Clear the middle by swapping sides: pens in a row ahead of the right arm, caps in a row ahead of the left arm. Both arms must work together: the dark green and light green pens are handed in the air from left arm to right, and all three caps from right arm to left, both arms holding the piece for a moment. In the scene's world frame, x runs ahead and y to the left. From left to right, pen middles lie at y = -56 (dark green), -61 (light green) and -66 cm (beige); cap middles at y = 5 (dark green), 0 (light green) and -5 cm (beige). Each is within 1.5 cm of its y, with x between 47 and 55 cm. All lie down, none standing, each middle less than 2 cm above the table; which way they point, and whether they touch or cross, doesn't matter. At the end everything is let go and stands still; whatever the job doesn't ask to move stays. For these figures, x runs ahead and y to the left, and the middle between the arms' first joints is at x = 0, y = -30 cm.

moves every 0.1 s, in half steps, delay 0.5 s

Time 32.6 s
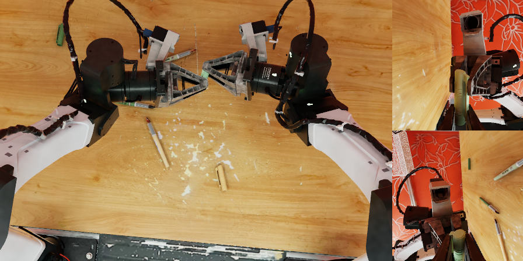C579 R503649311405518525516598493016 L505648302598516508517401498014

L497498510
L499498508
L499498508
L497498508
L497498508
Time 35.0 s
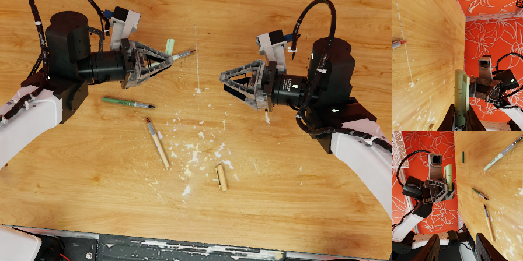C579 R512649302406527520526596495044 L485650317592532521533405498014

R545556402498484390500 L352582531495500599490
R552556409500486390500 L353576539498498595490
R555556417502486391500 L351576543500498592490
R558566433501492401500 L376600533499498574490
R561582446500498412500 L402618525499498560490
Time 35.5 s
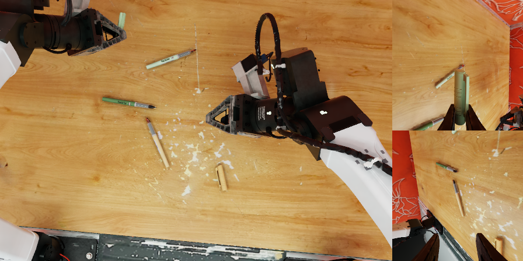C579 R508657284428569505569572505044 L460653330563572530577437491014

R561584468500506432500 L441614513499500536490
R557574485504508449500 L468604507500502520490
R552558497503512466500 L487576507501502508490
R542548502504512476500 L495556507
R533530507504512482500 L498540504
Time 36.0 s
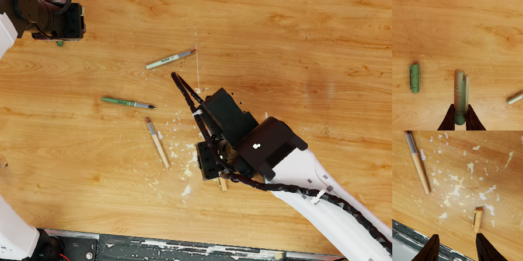C579 R507666265475597497594525523044 L435666340514593534599487494014

R531520505505510484500 L502534498
R530514503503510486500 L501532494496504496490
R530512501501510484500 L503532490493504495490
R532512499501510484500 L503532488493504495490
R532510499501510484500 L503532486492502495490
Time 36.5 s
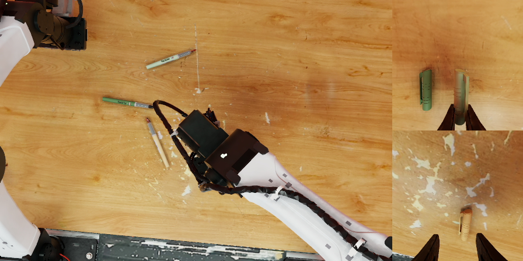C579 R511678262494600497597506525044 L429679342501594535600501494014

R532510499501510484500 L503532486493502495490
R532510499501510484500 L505532486492502495490
R532510499501510484500 L505532486492502495490
R532510499501510484500 L505530486492502495490
R530510497499508486500 L505530488493502495490
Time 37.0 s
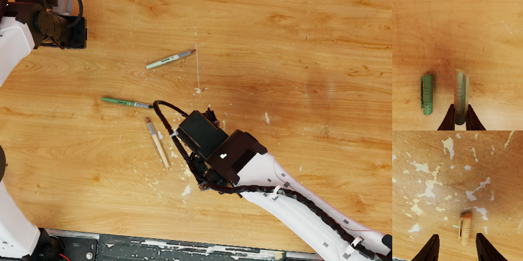C579 R511678262494600498597507525044 L429680343501593536600501494014

R524508496499506488500 L505530486493502495490
R518504496497504492500 L505530486493502495490
R514502497497502494500 L505530486492502495490
R512502497 L505530488492502495490
R510502497 L505528488493502495490
R510502497 L505528488493502495490
R510502497 L505528488493502495490
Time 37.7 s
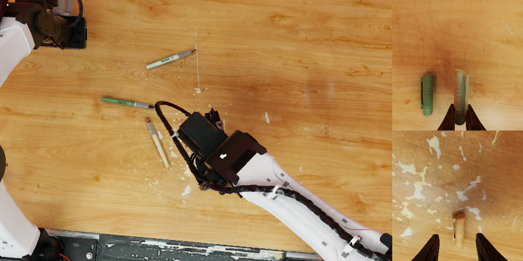C579 R513679263498600499598502522044 L429680343501593536600501494014

R510502497 L505528488493502495490
R510502497 L505526488493502495490
R510502497 L505526488493502495490
R510502497 L503520492494502497490
R510502497 L503512494
R508502497 L504510496
R506500497 L504508496
R504500498 L504508496
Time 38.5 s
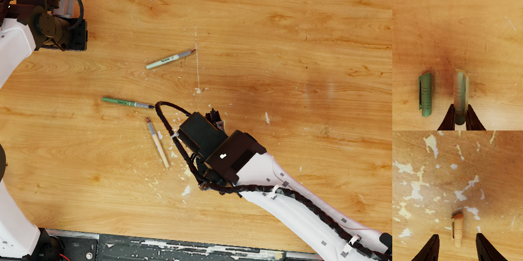C579 R513679263499600499598501522044 L429682342501594535600501494014

L504508496
L504508496
L505512493
L505518490
L505518488
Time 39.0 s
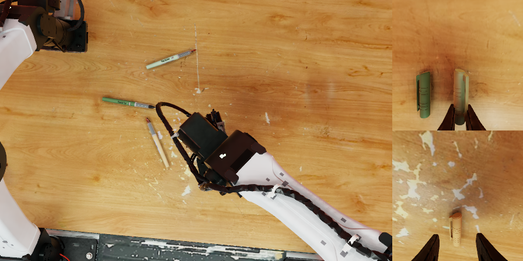C579 R514680262500600498598500522044 L429682342501594534600501494014

L505520490
L506518495
L506518497
L500500500500500500490
L500500500
